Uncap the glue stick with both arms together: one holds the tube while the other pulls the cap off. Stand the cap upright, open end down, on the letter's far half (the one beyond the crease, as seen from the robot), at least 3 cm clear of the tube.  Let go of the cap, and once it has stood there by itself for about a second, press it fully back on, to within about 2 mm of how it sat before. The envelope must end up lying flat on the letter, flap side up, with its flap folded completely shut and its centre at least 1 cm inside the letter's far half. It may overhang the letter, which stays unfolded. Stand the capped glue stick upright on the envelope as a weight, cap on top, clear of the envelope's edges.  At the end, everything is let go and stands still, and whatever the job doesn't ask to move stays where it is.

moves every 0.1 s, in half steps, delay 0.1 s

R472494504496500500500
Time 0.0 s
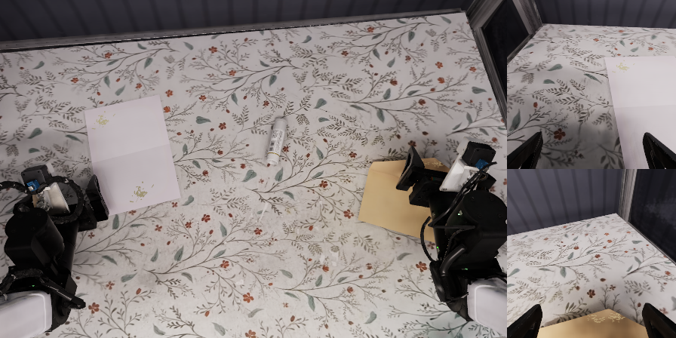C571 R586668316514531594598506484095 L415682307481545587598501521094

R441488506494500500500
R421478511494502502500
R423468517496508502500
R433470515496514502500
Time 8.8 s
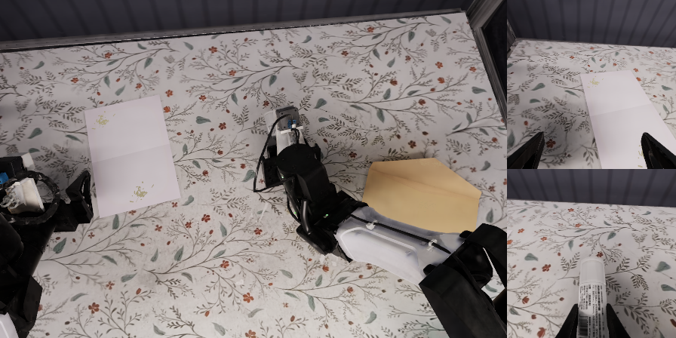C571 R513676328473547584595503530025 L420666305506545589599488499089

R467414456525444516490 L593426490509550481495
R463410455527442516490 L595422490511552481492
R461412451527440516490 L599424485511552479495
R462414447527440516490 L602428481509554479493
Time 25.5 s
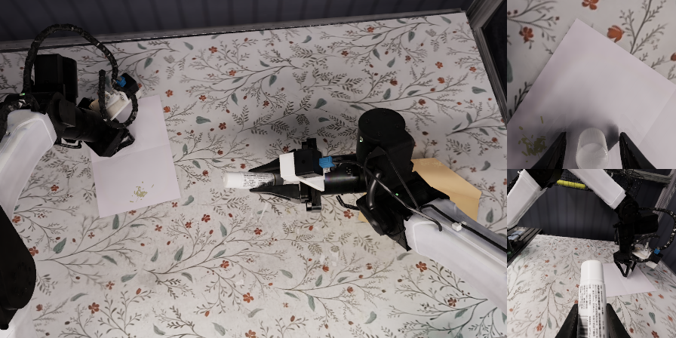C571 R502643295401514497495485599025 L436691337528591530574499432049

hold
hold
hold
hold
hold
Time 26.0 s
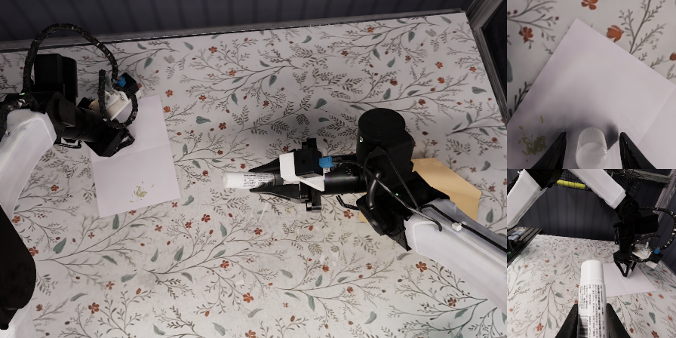C571 R502643295401514497495485599025 L436691337528591529574499432049

hold
hold
hold
hold
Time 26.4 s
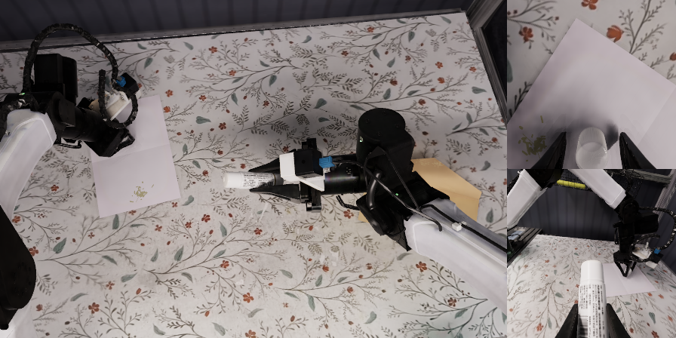C571 R502643295401514497495485599025 L436691337528591529574499432049

hold
hold
hold
hold
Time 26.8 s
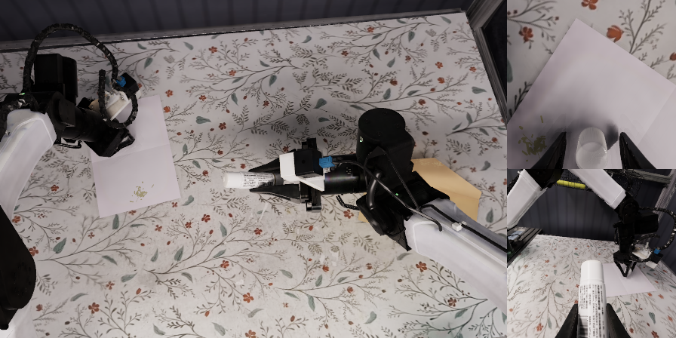C571 R502643295401514497495485599025 L436691337528591529574499432049

hold
hold
L500500500500500500462
L500500500500500500462
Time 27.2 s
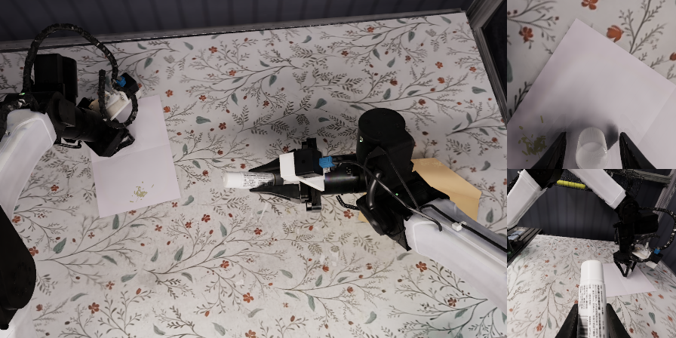C571 R502643295401514497495485599025 L436691337528591529574499432041

L500500500500500500480
L500500500500500500488
L500500500500500500488
L500500500500500500488
L506456494503502486490
L511414489506504472490
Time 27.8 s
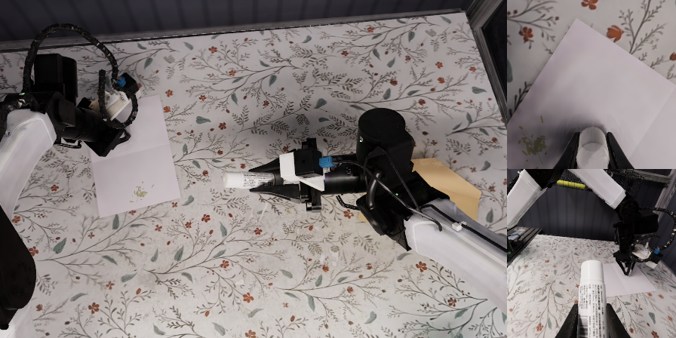C571 R502643295401514497495485599025 L436691337528591529573499432025

L532388468511508459490
L546370449515508453490
L563362432520510449490
L577370425520510447490
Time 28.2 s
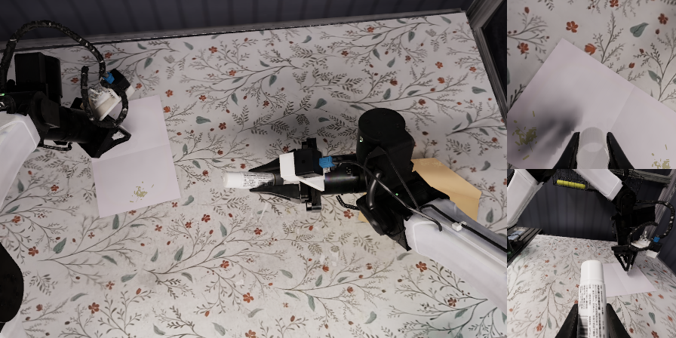C571 R502643295401514497495485599025 L440680332544585530571487431025

L579384427518510445490
L579394427516510443490
L579394427518510443490
L581390427518510443490
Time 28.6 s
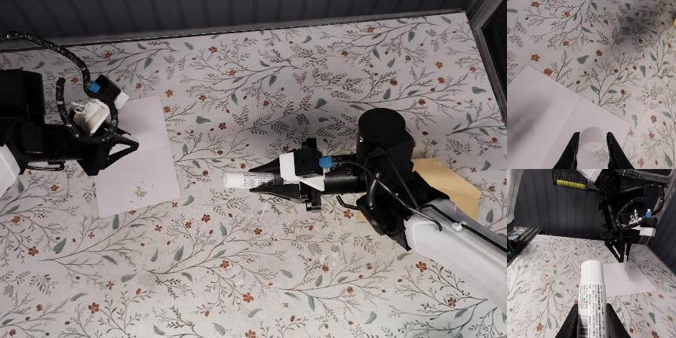C571 R502643295401514497495485599025 L450666320565569533564475427025

L583384426520510443490
L585380426520512443490
L583382424520512441490
L579384425520512441490
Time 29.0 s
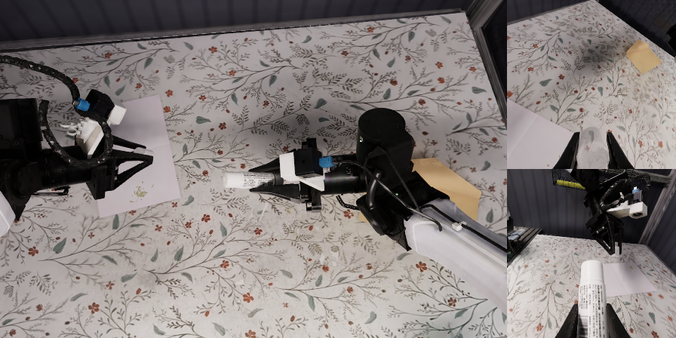C571 R502643295401514497495485599025 L461652309581548535554464424025

L577386425520514441490
L575382425520514443490
L572400443519512453490
L565420460519508463490
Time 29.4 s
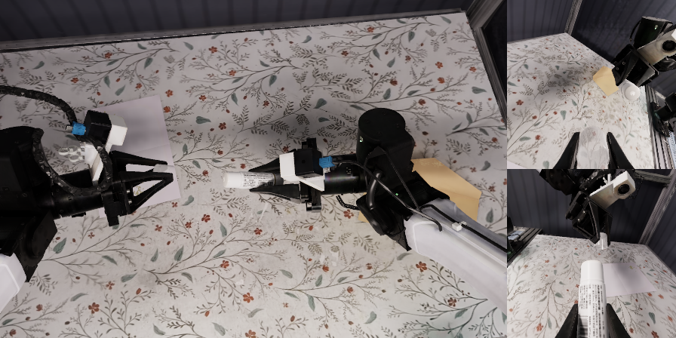C571 R502643295401514497495485599025 L472640297591524533540455420025

L556440476516504473490
L535458484513502481490
L524470494513498489490
L520482501511494493490
